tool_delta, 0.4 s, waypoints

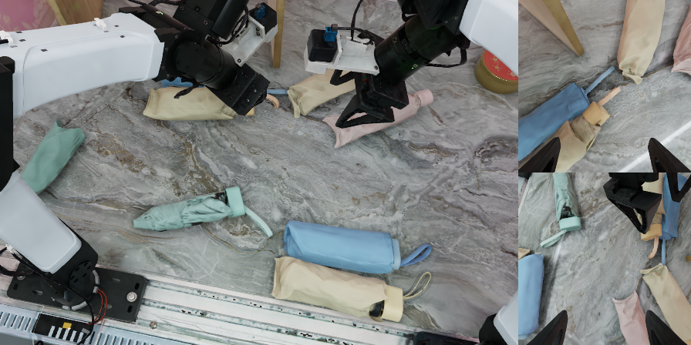R 123 528 404, -53 85 1, -3 -3 100, 71. L -22 592 489, 37 83 42, 70 5 -71, 77. Camera 706, 1 88 47, 100 -1 0

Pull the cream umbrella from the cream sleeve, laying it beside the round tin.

R451529456489515504501 L622559612485509512501
